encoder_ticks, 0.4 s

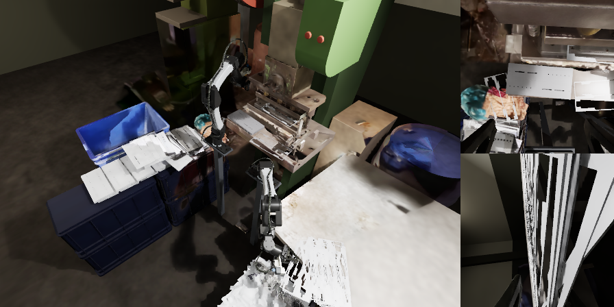R joints -135 176 72 82 -64 71, -188 -605 -157, 36 -92 -16, -5 15 -99, 37. L joints 14 77 98 -84 6 11, 276 247 318, 47 0 -88, 1 -100 1, 93. Camera -800 -731 1170, 49 50 -71, 71 -70 0
518,4053,2872,2986,1316,2855,37,2203,2927,3167,1097,2119,2175,93

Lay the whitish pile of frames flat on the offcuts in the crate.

517,4056,2874,2989,1311,2860,0,2203,2927,3167,1097,2119,2175,93
